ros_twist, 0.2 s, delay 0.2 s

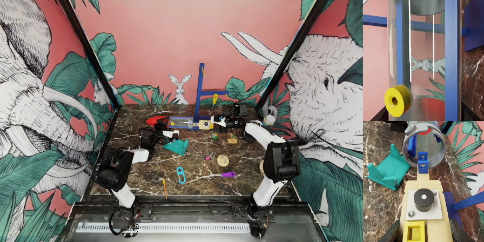R 424 -123 183, 28 83 -49, 93 -9 36, 56. L 441 134 183, 86 -51 -8, -13 -7 -99, 71. Camera -106 52 886, 62 0 -78, 0 -100 0

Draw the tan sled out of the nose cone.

right_twist: {linear: {x: -0.002, y: 0.001, z: -0.002}, angular: {x: 0.00, y: 0.00, z: 0.02}}
right_gripper: {position: 0.015}
left_twist: {linear: {x: 0.000, y: 0.000, z: 0.004}, angular: {x: 0.00, y: 0.00, z: 0.00}}
left_gripper: {position: 0.030}
